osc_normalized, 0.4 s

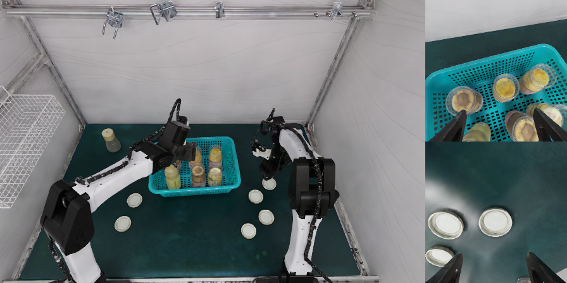R 397 -304 86, -1 -1 -100, 64 -77 0, 71. L 435 38 209, 72 -19 -67, -23 -97 3, 72. Camera -127 -50 895, 65 -2 -76, -1 -100 1

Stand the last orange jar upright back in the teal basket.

[0.000, 0.000, 0.000, 0.000, 0.000, 0.000, -0.54, -0.140, 0.087, 0.130, 0.002, -0.039, 0.004, -0.53]
